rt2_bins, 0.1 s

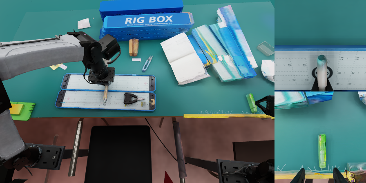R 246 -462 75, 43 3 -90, 5 -100 -1, 45. L 321 165 20, -2 1 -100, 2 -100 -1, 9. Camera 57 -23 568, 39 7 -92, 8 -100 -5

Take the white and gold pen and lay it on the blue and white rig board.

0 128 126 128 127 128 128 133 128 128 127 128 128 128 255
